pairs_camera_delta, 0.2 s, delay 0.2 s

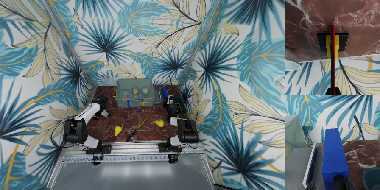R 248 43 928, -2 -70 71, 99 6 9, 39. L -439 173 867, -58 39 71, -21 77 -60, 5. Camera 923, 3 -60 -80

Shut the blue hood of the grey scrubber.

R: position x=-31 y=+15 z=+9 rotation rx=-0.2 ry=+18.3 rz=-14.8 grip=+1 | L: position x=+0 y=+0 z=+0 rotation rx=+0.1 ry=+0.0 rz=+0.0 grip=-5
